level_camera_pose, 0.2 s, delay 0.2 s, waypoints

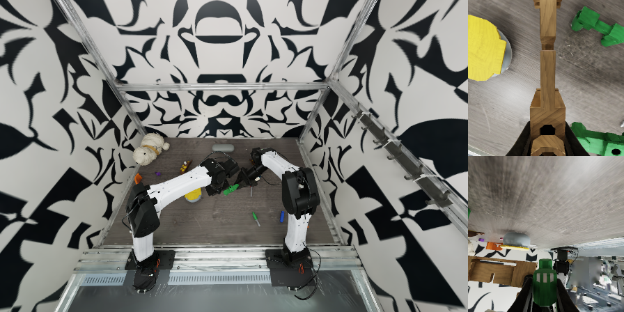R 22 690 357, -70 65 -30, 46 9 -89, 22. L -85 678 333, -12 97 21, 88 1 48, 26. Camera 801, 0 78 63, 100 -1 0
R506672339430565470546509411022 L479670333488597521588501548026

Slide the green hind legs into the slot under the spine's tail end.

R497676330426557463547504412000 L478668333488597522588500548000
